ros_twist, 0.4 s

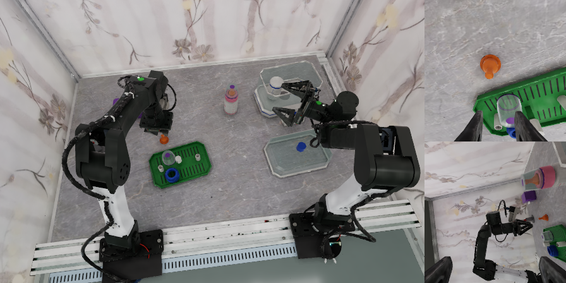R 360 -214 221, 50 87 3, -18 13 -98, 96. L 356 190 95, -2 0 -100, -21 -98 0, 34. Camera -108 42 872, 46 -3 -89, -11 -99 -2

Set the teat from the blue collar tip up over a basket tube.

right_twist: {linear: {x: 0.000, y: 0.000, z: 0.000}, angular: {x: 0.00, y: 0.00, z: 0.00}}
right_gripper: {position: 0.097}
left_twist: {linear: {x: 0.017, y: 0.006, z: -0.061}, angular: {x: 0.00, y: 0.01, z: -0.01}}
left_gripper: {position: 0.034}
